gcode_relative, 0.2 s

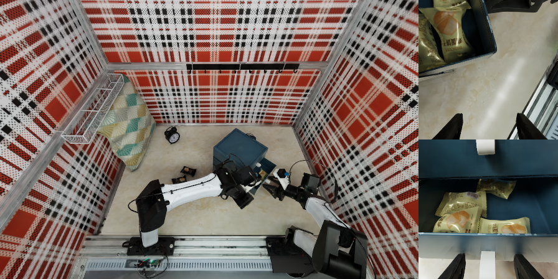R 258 -243 107, 58 72 -39, 76 -65 -5, 51. L 170 -104 141, 10 -42 -90, -86 -49 14, 57. Camera -120 49 895, 64 0 -77, 0 -100 0

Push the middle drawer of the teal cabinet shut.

T1 G91 G1 X6.8 Y9.6 Z-0.5 A-0.1 B-0.1 C-0.2 S52.1
T2 G91 G1 X6.0 Y14.0 Z-1.3 A-0.1 B-0.4 C-2.0 S57.1
